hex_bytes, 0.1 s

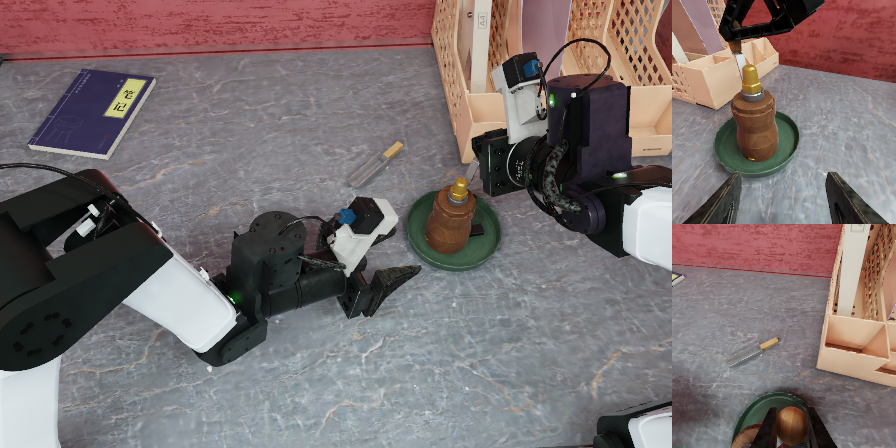R 186 555 498, -32 55 78, 94 7 34, 18. L 76 623 383, 88 20 42, 43 -1 -90, 60. Camera 714, 0 83 56, 100 0 0

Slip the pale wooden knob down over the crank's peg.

7E88097F27FC7F0808FEF80080080080080080059B
